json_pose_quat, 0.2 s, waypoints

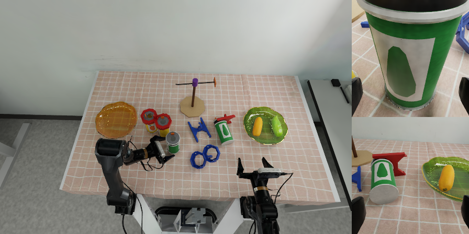R 180 -287 152, 96 2 -27, 4 -100 5, 102. L 272 107 40, 39 -81 -44, -90 -45 1, 102. Camera -91 41 1034, 49 3 -87, 3 -100 -1
{"right": {"position": [0.180, -0.287, 0.152], "rotation": [0.008, 0.795, 0.031, 0.605], "gripper": 0.102}, "left": {"position": [0.272, 0.107, 0.040], "rotation": [0.283, 0.723, -0.444, 0.446], "gripper": 0.102}}

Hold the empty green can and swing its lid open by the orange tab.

{"left": {"position": [0.283, 0.088, 0.030], "rotation": [0.278, 0.727, -0.443, 0.444]}}
